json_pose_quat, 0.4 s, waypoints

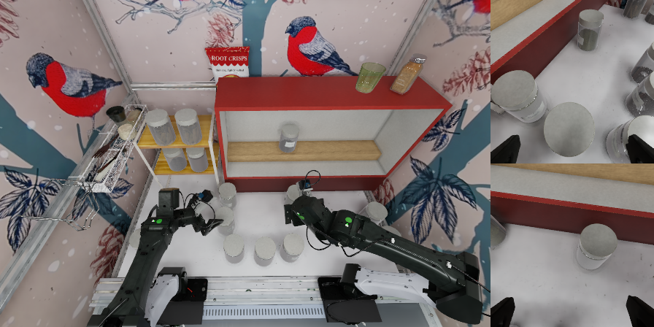R 232 -127 228, 76 12 -64, 17 -99 1, 91. L 226 179 193, 43 -74 -51, -86 -51 1, 92. Camera -123 66 883, 65 0 -76, -1 -100 0
{"right": {"position": [0.232, -0.127, 0.228], "rotation": [0.031, -0.902, -0.080, -0.423], "gripper": 0.091}, "left": {"position": [0.226, 0.179, 0.193], "rotation": [0.251, 0.756, -0.429, 0.426], "gripper": 0.092}}

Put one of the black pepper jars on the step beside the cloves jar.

{"right": {"position": [0.092, -0.141, 0.148], "rotation": [0.115, -0.865, -0.236, -0.427], "gripper": 0.092}}
